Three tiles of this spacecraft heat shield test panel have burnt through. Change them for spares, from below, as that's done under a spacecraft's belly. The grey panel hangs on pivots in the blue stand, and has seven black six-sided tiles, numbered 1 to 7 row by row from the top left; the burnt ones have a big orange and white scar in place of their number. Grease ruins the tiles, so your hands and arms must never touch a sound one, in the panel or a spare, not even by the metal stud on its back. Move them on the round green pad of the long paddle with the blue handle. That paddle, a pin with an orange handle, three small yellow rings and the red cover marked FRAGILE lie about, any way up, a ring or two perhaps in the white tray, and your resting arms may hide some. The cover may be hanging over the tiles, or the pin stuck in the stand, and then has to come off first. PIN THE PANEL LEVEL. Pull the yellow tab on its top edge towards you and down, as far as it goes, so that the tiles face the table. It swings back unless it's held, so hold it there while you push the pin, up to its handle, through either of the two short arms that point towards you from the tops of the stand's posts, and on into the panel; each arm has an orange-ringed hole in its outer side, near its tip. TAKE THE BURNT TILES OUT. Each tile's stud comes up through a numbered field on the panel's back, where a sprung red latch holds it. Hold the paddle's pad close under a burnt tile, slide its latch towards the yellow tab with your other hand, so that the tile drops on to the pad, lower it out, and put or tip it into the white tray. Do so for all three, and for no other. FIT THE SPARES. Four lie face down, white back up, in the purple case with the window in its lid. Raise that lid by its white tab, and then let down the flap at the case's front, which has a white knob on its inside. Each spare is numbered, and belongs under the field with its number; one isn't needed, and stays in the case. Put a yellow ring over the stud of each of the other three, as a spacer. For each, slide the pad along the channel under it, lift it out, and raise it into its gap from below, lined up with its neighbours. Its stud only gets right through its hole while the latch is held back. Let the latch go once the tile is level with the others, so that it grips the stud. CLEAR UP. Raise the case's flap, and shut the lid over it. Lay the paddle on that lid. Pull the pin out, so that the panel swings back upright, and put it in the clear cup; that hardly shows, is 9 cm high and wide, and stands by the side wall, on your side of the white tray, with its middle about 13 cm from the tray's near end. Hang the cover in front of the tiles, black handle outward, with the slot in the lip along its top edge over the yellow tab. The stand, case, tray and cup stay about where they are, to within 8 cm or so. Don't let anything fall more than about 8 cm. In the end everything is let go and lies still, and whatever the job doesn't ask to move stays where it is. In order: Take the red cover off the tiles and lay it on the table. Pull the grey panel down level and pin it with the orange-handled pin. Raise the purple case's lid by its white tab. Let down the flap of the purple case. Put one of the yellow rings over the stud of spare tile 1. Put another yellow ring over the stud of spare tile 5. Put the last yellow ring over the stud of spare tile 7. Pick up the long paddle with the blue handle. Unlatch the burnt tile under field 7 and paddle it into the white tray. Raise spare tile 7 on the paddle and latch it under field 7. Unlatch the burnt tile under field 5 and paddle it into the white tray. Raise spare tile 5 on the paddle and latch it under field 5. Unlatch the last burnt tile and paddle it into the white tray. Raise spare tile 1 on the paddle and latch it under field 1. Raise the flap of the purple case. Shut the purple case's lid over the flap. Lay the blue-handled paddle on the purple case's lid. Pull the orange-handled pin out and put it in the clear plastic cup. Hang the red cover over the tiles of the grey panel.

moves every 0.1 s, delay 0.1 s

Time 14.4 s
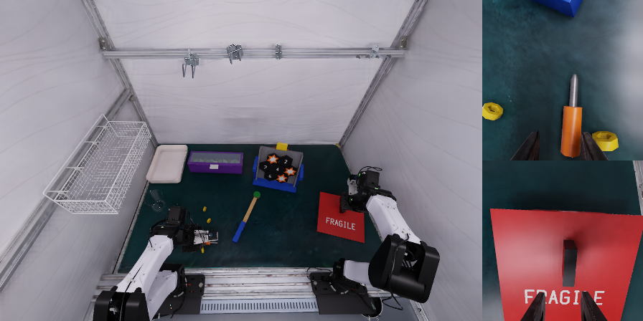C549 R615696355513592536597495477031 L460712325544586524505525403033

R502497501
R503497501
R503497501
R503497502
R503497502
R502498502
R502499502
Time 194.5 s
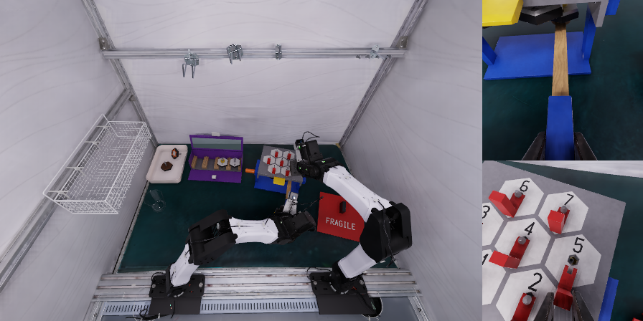C549 R562674394495576565599497511017 L551695354521552582596504472020

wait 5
L499496500501501499490
L500493500
L500490500501501498490
L500486500501500497490
L501481501502500496490
L501477501502500495490
L501474501502500494490
L501470501503500493490
L501470501503500494490
L501471501503500494490
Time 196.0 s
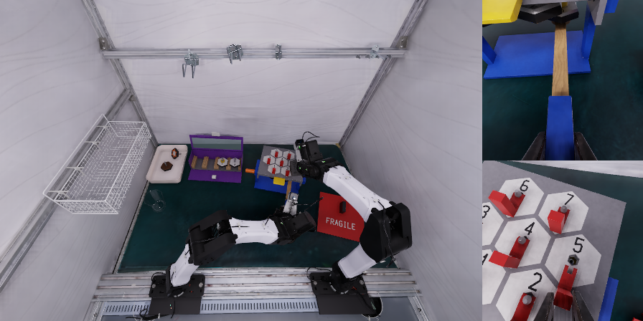C549 R562674394495576565599497511017 L551695354521553582596504472020

L501472501503500494490
L501473501502500494490
L501473501502500494490
L501473501502500494490
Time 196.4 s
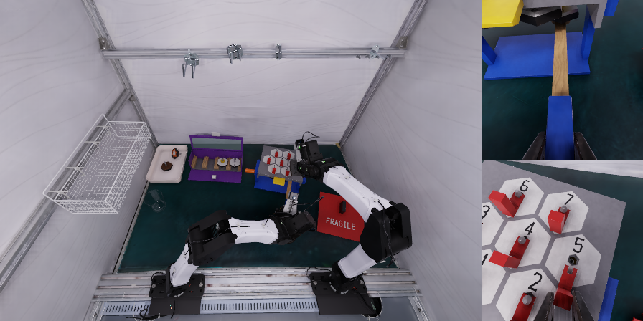C549 R562674394495576565599497511017 L551695354522552582596504472020

L501476501502500495490
L501485501502500496490
L500495501
L500502501
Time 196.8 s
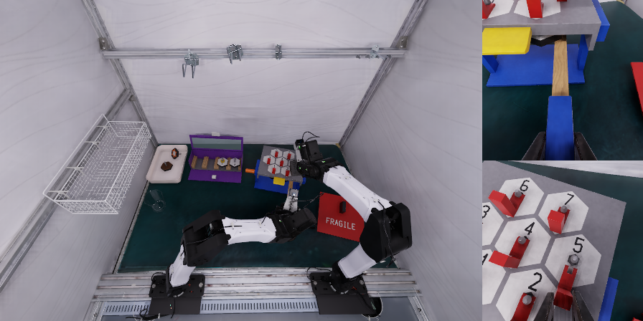C549 R562674394495576565599497511017 L551688354524550583596499472020

L500502501
L500502501
hold
hold
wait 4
